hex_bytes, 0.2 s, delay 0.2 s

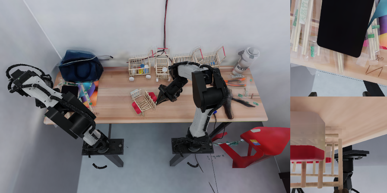R 68 816 402, -66 62 -42, 53 -1 -85, 3. L -430 745 370, -4 98 18, 96 -1 27, 47. Camera 894, 0 88 48, 100 0 0

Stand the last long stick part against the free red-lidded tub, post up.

81C7FA8117E97DA823FFF8008008008008008007E6
